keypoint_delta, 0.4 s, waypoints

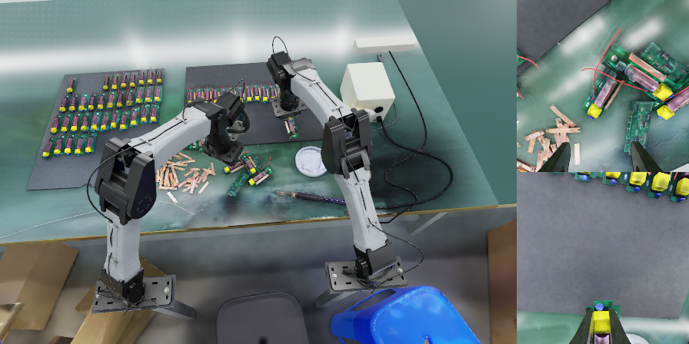R 89 788 649, 6 97 24, 97 -11 23, 14. L -104 786 481, 8 99 11, 87 -1 -50, 53. Camera 870, -1 87 48, 100 1 0

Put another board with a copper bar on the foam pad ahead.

R546501532491491524464499513 L572487495504496465542500519
